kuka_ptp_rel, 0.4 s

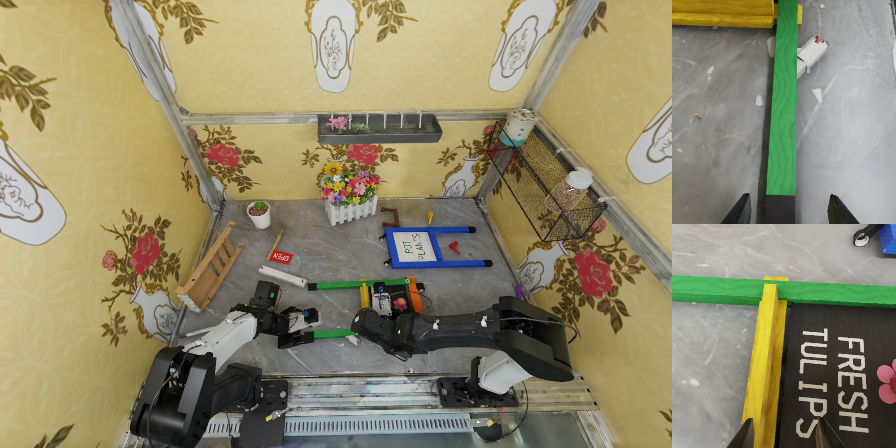R joints 68 90 42 -16 39 54, 210 -49 64, 71 9 -70, 10 -99 -2, 36. L joints -13 67 22 -29 42 68, 154 151 52, 5 -71 -70, -100 -7 0, 45. Camera -140 64 889, 65 0 -76, -1 -100 -1

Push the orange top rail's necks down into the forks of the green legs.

R: PTP_REL {A1 0.19, A2 0.14, A3 0.23, A4 -0.24, A5 0.05, A6 0.16}
L: PTP_REL {A1 0.10, A2 -0.02, A3 0.05, A4 0.11, A5 0.30, A6 0.46}
L: GRIP(46.2)
